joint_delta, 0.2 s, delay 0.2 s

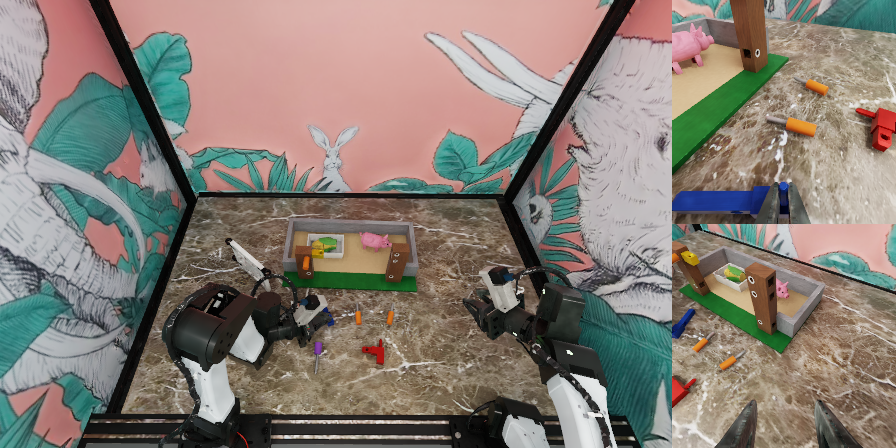R joints -13 40 35 -34 -38 -27, 245 -258 192, 73 45 -51, 52 -85 0, 43. L joints -24 107 16 63 44 18, 264 81 37, 35 -88 -33, -92 -39 4, 8. Camera -106 61 884, 64 0 -77, 1 -100 1

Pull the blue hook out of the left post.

R555533505518498487506 L501500498498503499516
